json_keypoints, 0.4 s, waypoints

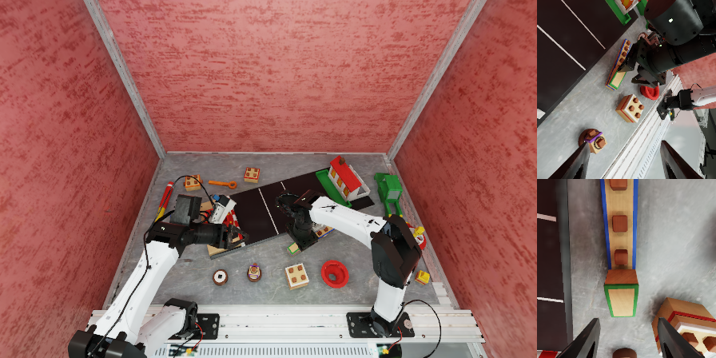R 245 -63 73, -2 -1 -100, -85 -52 2, 52. L 208 135 206, 21 -81 -55, -45 -58 68, 63. Camera -119 58 886, 63 -1 -78, -1 -100 1
{"right": {"points": [247.8, -62.0, 193.3, 276.0, -44.1, 72.6, 214.7, -81.6, 74.1]}, "left": {"points": [182.9, 232.2, 272.6, 189.1, 111.4, 234.4, 226.4, 159.2, 178.4]}}

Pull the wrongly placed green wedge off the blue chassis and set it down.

{"right": {"points": [249.8, -60.0, 153.9, 279.9, -40.4, 34.0, 219.3, -77.5, 33.8]}, "left": {"points": [182.9, 232.2, 272.6, 189.4, 111.8, 233.9, 226.1, 158.8, 178.8]}}
